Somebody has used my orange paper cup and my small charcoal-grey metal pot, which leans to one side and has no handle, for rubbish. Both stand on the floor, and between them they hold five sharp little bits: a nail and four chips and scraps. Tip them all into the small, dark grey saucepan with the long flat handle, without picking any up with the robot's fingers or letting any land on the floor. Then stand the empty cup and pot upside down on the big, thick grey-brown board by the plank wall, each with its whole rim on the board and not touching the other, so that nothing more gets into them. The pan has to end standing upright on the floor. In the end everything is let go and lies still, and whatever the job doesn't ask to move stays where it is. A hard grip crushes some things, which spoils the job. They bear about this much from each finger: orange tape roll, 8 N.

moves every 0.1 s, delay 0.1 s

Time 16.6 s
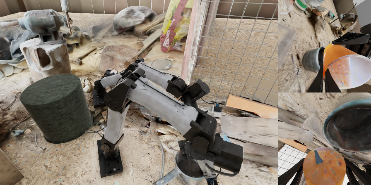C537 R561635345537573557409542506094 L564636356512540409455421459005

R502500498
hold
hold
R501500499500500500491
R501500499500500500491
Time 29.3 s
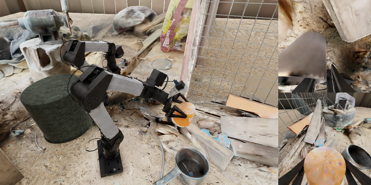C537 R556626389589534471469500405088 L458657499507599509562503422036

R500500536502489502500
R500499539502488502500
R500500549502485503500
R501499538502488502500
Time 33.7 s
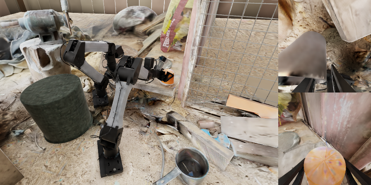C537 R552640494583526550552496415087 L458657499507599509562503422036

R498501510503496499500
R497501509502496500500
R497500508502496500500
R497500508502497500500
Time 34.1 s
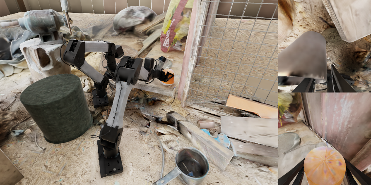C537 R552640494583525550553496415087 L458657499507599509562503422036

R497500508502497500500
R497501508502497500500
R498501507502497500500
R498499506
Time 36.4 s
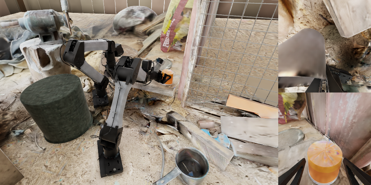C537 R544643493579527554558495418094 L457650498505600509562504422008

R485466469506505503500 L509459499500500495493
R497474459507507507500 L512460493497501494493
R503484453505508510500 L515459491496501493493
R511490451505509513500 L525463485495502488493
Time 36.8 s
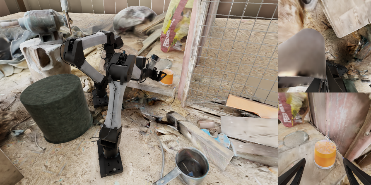C537 R538633485579527555557501418094 L459637498506599510562504422008

R520495450506510516500 L533470479492503484493
R523499450506509517500 L536476474490503482493
R522503450506508518500 L538476472488503480493
R518504451507507519500 L540474471488503479493
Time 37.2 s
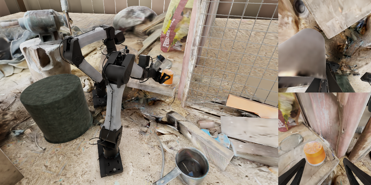C537 R545630472580533550548514413094 L466631492517599503559492420008

R515505455507505518500 L540473471488503479493
R514504454508505519500 L540471468487504480493
R513505453508505519500 L540469466485504480493
R511505455507505519500 L538469466485504481493
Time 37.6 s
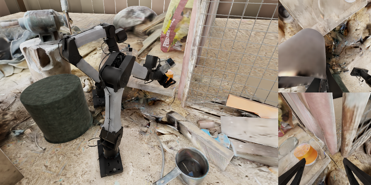C537 R552629459577542548540528412094 L474625484529595492553477418008

R510505454507505519500 L536469464483505482493
R508506454508505519500 L536468462482506482493
R507507454507505519500 L535467463482506483493
R505507453507505519500 L535465461481507483493
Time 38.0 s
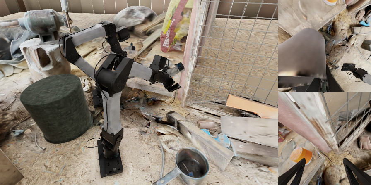C537 R557628446573549547529540413094 L480620474536591478547462420008

R503506453508505519500 L534463459481508484493
R501506453508505519500 L533462459481509484493
R500506453508505519500 L533461457480510485493
R498506453508505519500 L532461455480510486493
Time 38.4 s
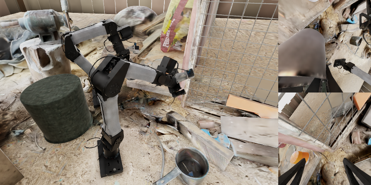C537 R562627433569556547516551416094 L486615463539585464539449423008

R497507453508504519500 L531460454479511487493
R494506453508505519500 L531460452479511488493
R492505453508505519500 L531460452480511489493
R490503454508505519500 L531460450480512490493
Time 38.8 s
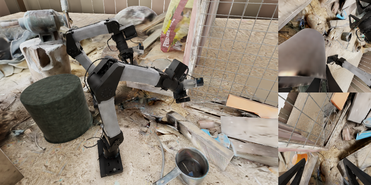C537 R565627418563562547502559419094 L492610452536579450532439427008

R490501469506503514500 L525464461483509490493
R489497470507503514500 L526466461484509491493
R489493468508504513500 L528467458485510491493
R490490460510505514500 L532466451484513491493
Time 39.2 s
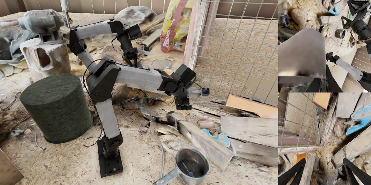C537 R564629407556568547490562423094 L497606442531575441528434430008

R491491468507505511500 L527469461485510491493
R487492472508504511500 L529471463487509491493
R484493472508504513500 L530473461488509491493
R483492464510506514500 L536474454489510490493
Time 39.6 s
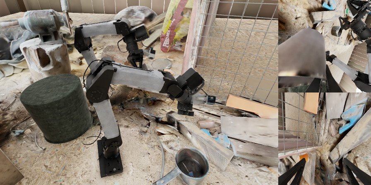C537 R564627396552570549478566428094 L504605433526572436525431432008

R487491471507505511500 L530476463489508490493
R483492475508504511500 L532479466491506490493
R480492476508504512500 L535480467492506489493
R479491470510506513500 L542481462493506488493
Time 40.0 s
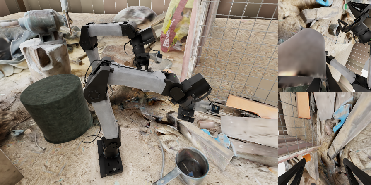C537 R563625386549572550466568435094 L511606425522572434522430432008

R482493476507505510500 L535482468493506488493
R480494480508504510500 L536485471494504488493
R477494480509504511500 L538485472495504488493
R477491475510505512500 L545487467496504487493
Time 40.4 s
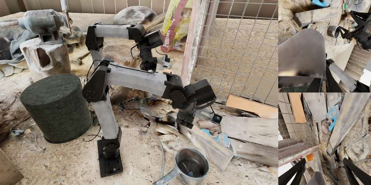C537 R560624377546573551455568443094 L519609418521573435520431430008

R481492480508504510500 L538485471495504487493
R479494485508504511500 L538488473495504487493
R477497486510504513500 L539488473496504487493
R475498482511506514500 L546489469496504486493
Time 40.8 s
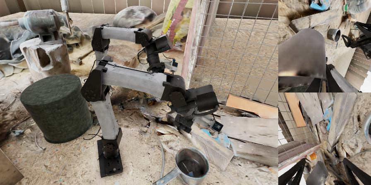C537 R557620370545573552447568450094 L529613413522575437518434427008

R480499485509505512500 L538487472495504487493
R478499489510505512500 L536488470494505487493
R477497490512505513500 L536487467494505488493
R475495486513507514500 L542486460493507487493
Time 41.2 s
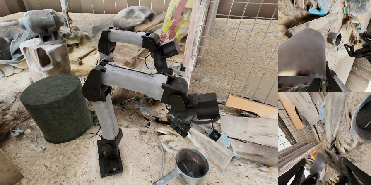C537 R553619363543573554437567460094 L538617407523576439516435425008

R479497490510506511500 L533485466492506488493
R478497494511505512500 L523483461490508490493
R477496495512506513500 L514479455489509492493
R476493491514508514500 L514475445487511492493
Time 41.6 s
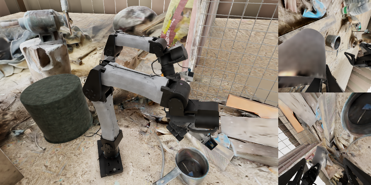C537 R550618358541572556429563469094 L545620399523575438512435425008

R475494490515509514500 L505476439485513493493
R475495495515508514500 L497479443485513496493
R476496499514506513500 L493478449485512498493
R479495501513505512500 L495475455484510497493
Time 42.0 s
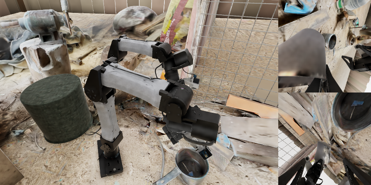C537 R546616353540571558421559482094 L545620385517572433506432427008

R483498505512504510500 L495474461485509496493
R487501509510504509500 L495475467486509496493
R489503511509503508500 L498475468486508495493
R490504511509504508500 L500475470486508495493
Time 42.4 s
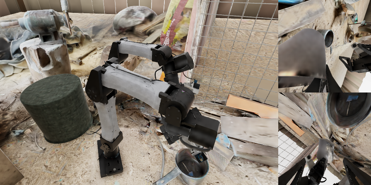C537 R544616352539570559418556487094 L542620378514571431506429429008

R490505510509504508500 L500475472487508494493
R490505510509503508500 L500474473487508494493
R490505511508503507500 L499474474487508494493
R490506511508503507500 L498474474487508494493
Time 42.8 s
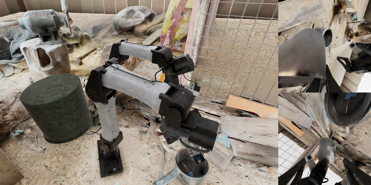C537 R544617352538570560417554490094 L541620375512570430506429430008

R490505511508503507500 L499475475487508494493
R491502510507502506500 L500475477487507494493
R491500510507501505500 L502474480487507494493
R490500510506501505500 L503474481487507493493
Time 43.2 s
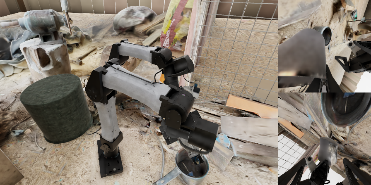C537 R544618353538570561415553492094 L540621374511570429506428431008

R490500510506501505500 L503474482488507493493
R491500509506501505500 L503474482488507493493
R492499507504500503500 L503476484489506493493
R495498504 L501481487491505495493
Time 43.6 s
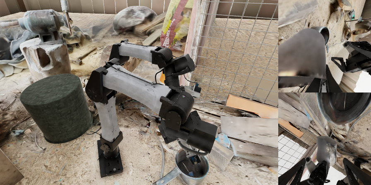C537 R543619354536568564413550495094 L541617371511566425503425434008

R497499502 L500488491493504496493
R498499501 L500492494496503497493
L500496497498502498493
hold
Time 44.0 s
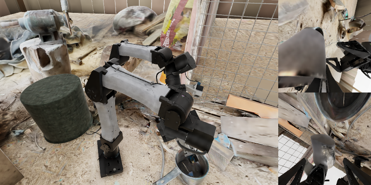C537 R542618355535568564413549496094 L541614369510561421498421439008

hold
hold
hold
R506508510502499501500
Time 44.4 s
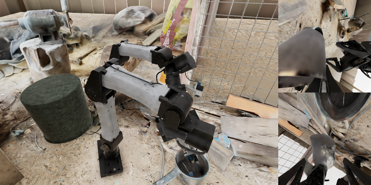C537 R542618355536568564413549496094 L541614369510560421498421439008

R510515519504498502500
R512515520504499502500
R514513516503501501500
R515512511502502499500
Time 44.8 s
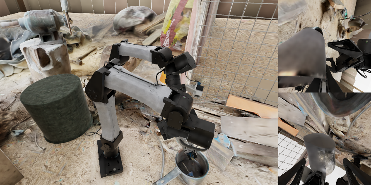C537 R543623362531566568412547494094 L541614369510560421497421439008

R514512511
R513510509
R511506506
R509505504 L501498500
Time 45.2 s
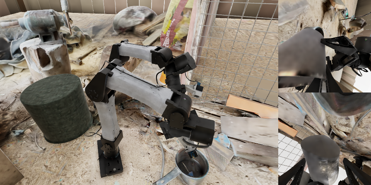C537 R545626366531565569412547495094 L541615369510561422498421438008

R508505504 L501497499
R507506505 L501498499
R506507505 L501498499
R506508505 L501498499
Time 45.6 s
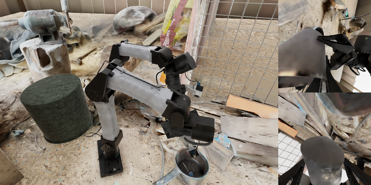C537 R547627367533565569413549496094 L541615369510562422498422438008

R505507504 L501497499
R504506504 L500496498
R503504502 L499495498
R502504502 L498495497
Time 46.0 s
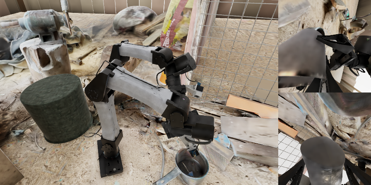C537 R548628368533565569413549496094 L542616370510562423499422437008

R501504501 L498494497
R501504501 L498494497
R501503501 L498495497
R500503501 L498495497
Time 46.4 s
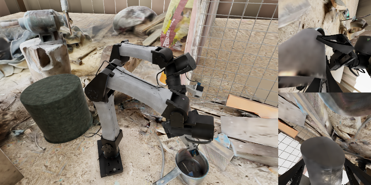C537 R548628368533565569413549496094 L542616370511562423499422437008

R500503500 L497495497
R500503500 L497495496
R500503500 L497495496
R499503500 L497495497
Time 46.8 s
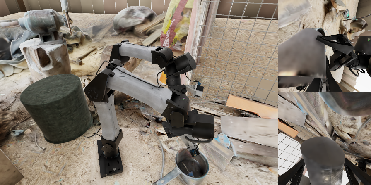C537 R548629368533565568413549496094 L542616370511563423499422437008

R499503500 L497495497
R499503500 L497495497
R500502500 L498495497
R500502500 L498495497
R500502499 L498495497
L498495497
L498495497
L498495497
L498495497
L498495497
L498495497
L498496497
L498496498
L498496498
L498496498
L498496498
L498496498
L499496498
L499496498
L499496498
L499496498
L499497498
L499497498
L499497498
R500503499 L499497498
R499504499 L499497498
R501506500 L499497498
R501509501 L499497499
R501509501 L499497499
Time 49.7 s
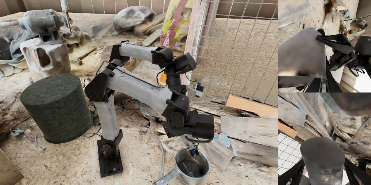C537 R548629369533565568413548497095 L542616370511563423500422437008

R501508501 L499497498
R500507500 L499496498
R500507500 L499496498
R500507500 L499496498
R501507500 L499496498
R500507500 L499496498
R500507500 L499496498
R500507500 L499496498
R500507500 L499496498
R501507500 L499496498
R501507500 L499496498
R500507500 L499496498
R500504500500500502493 L499496498
R500502500500500502493 L499496498
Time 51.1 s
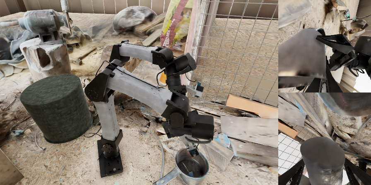C537 R548629369533565569413548497095 L542616370511563423500423437008

R500502500500500502493 L499496499
L499496499
L499496499
L499496499
L499496499
L499496498
L499496499
L499496499
L499496499
L499496499
R501502500 L499496499
L499496499
L499497499
R501501500 L499496499499500500529
L499496499499500500529
L497490511500500500521
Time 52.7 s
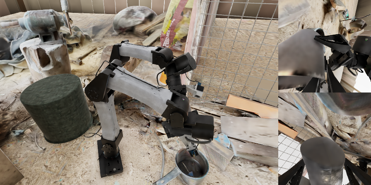C537 R548630369532565569411545499095 L542613368511560421496420440036

R502499499498498498490 L497491530503498503500
R503499499498498497490 L496481540503497502500
R504499498497498496490 L494472549503496501500
R505501496496498496490 L494468551503494501500
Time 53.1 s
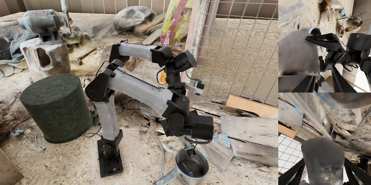C537 R547628371531562572410544501094 L541610371509558419493419442037

R508499482493499496490 L494466551504490499500
R510499468490499496490 L495464550505486496500
R512488465493499494490 L503485553511480499500
R515468461495499489490 L519529555518473509500
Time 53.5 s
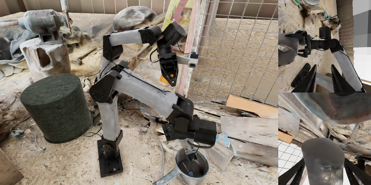C537 R548635364526570566408538496094 L528570377516534407469413462037

R511464475498499488490 L538579544524472522500
R506469488501498489490 L550609534528473529500
R501476500503498492490 L555618530529473531500
R501477502504498493490 L554617530529474530500
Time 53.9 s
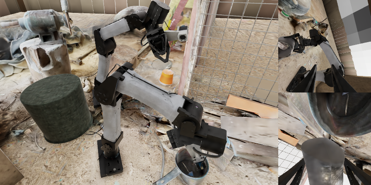C537 R550632357529573562409542494094 L524561380518528406464413467037

R503476502505499492490 L554616531529474530500
R505476502505499491490 L553614531529474529500
R506477503505499491490 L549607529528475527500
R505480503505500492490 L537596524526479525500
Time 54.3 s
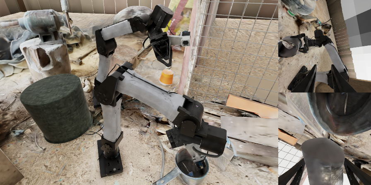C537 R550630357529572562410543492094 L531571383523536409474412459037

R503484504504500494490 L523575520522483520500
R504484490501500496490 L509539527517483512500
R506483479499501496490 L501510533512483505500
R510489465496501497490 L496486537507482499500
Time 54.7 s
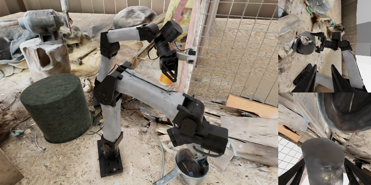C537 R552624354534570563413549493094 L537586385525549416490415448037

R510503460495500500490 L491469539503483495500
R508515461495499503490 L489460538501484492500
R506518460494499503490 L489457537500484491500
R506516458491499503490 L490462537500484491500
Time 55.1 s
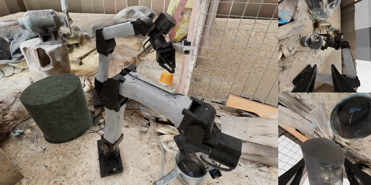C537 R556622342538570560415552493094 L534575393536543417489414450037

R506515458490499503490 L491470535500484493500
R506516456489499503490 L494482528502486496500
R505518455489499503490 L498492520503489499500
R504519456489500504490 L501500515505490500500
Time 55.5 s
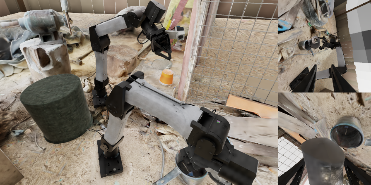C537 R560623328541574553417554489094 L531566398544537418486413453037

R504523456486500503490 L503505514505491502500
R504527456484501503490 L502505514505491501500
R504529459484501502490 L502505514505492501500
R505526463480501501490 L501504513505492501500
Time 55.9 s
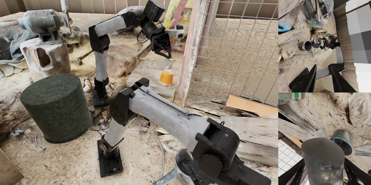C537 R561626317543579545417554484094 L532566399546538419487413452037

R504523468476502499490 L500503511504494501500
R501518480475503499490 L499502508503496501500
R497509490473503498490 L499500505502498500500
R498495495473504496490 L500500502
